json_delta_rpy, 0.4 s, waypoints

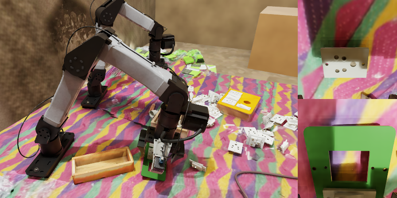R 351 -184 35, -19 4 -98, -98 -3 19, 92. L 268 377 66, -1 -1 -100, 98 17 -1, 87. Camera 404 -706 542, -13 86 -49, 99 15 0

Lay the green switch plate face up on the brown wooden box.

{"right": {"position": {"x": -6.8, "y": 5.0, "z": -14.0}, "rotation": {"roll": 0.3, "pitch": 0.8, "yaw": -0.3}}, "left": {"position": {"x": 0.5, "y": 0.7, "z": 0.9}, "rotation": {"roll": 0.1, "pitch": -0.1, "yaw": -0.8}, "grip": 0.95}}
